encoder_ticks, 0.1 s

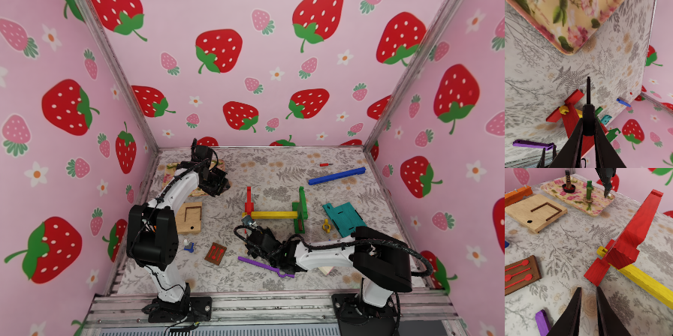R joints 69 102 50 9 30 15, 234 70 80, 69 42 -59, 59 -80 13, 22. L joints -11 103 82 -44 22 -69, 406 167 143, 31 -45 -84, 71 -47 52, 15. Camera -107 71 893, 63 -1 -78, -2 -100 0
2836,3208,2619,2153,2388,2224,22,1927,3220,2981,1544,2299,1265,15

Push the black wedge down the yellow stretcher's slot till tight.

2828,3221,2619,2181,2370,2218,21,1943,3293,3032,1502,2381,1145,0
